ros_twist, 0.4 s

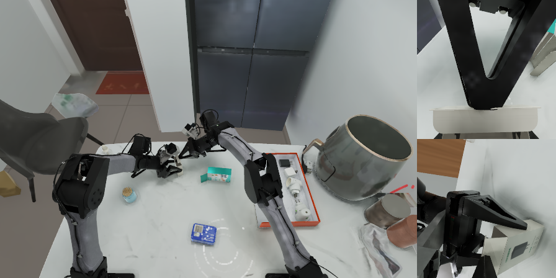R 443 86 104, -17 84 -51, 35 -44 -83, 0. L 435 108 48, 26 -79 -55, -95 -33 2, 53. Camera -85 -34 846, 64 1 -77, 0 -100 -1

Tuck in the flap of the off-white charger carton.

right_twist: {linear: {x: -0.008, y: 0.007, z: -0.057}, angular: {x: -0.04, y: 0.00, z: -0.01}}
right_gripper: {position: 0.000}
left_twist: {linear: {x: 0.000, y: 0.000, z: 0.000}, angular: {x: 0.00, y: 0.00, z: 0.00}}
left_gripper: {position: 0.050}
